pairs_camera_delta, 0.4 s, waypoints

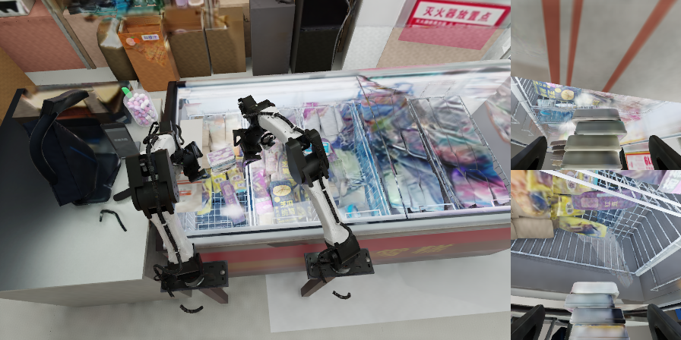R -56 -61 1093, -42 56 71, 36 83 -43, 93. L -194 -15 1068, 47 24 85, -36 -83 43, 93. Camera 956, -2 -49 -87

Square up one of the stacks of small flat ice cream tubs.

R: position x=-31 y=+14 z=-3 rotation rx=-1.7 ry=-1.2 rz=+1.0 grip=+1 | L: position x=+29 y=-6 z=+8 rotation rx=-0.4 ry=+0.8 rz=-0.8 grip=+1
